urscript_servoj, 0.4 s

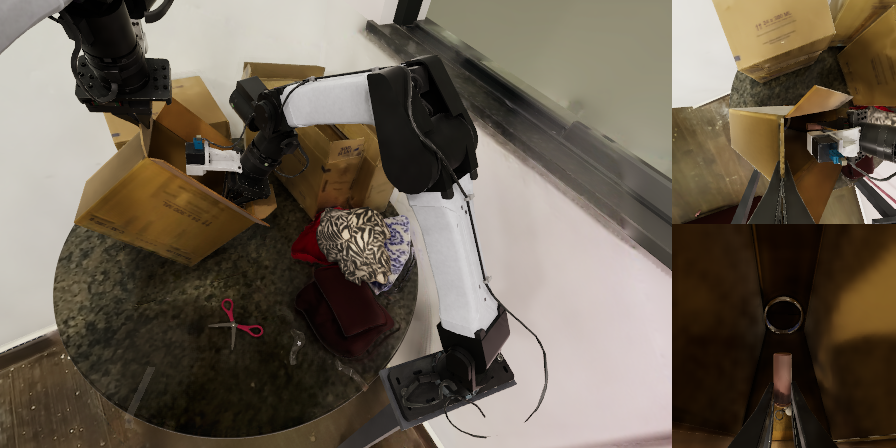R joints 25 130 98 -43 -27 -57, 412 -32 161, 2 52 -85, 100 -8 -2, 18. L joints -32 131 146 -88 -8 -25, 427 74 337, 31 -3 -95, -10 -100 0, 2. Camera -65 -1 673, 56 -33 -76, -32 -93 16
servoj([0.4332, 2.2713, 1.7141, -0.7419, -0.4728, -0.9907]) # right
rq_move(206) # right
servoj([-0.5562, 2.2950, 2.5416, -1.5275, -0.1418, -0.4421]) # left
rq_move(250) # left

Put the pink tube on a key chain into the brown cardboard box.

servoj([0.4327, 2.2763, 1.6966, -0.7216, -0.4427, -0.9697]) # right
rq_move(162) # right
servoj([-0.5562, 2.2950, 2.5413, -1.5275, -0.1410, -0.4421]) # left
rq_move(255) # left
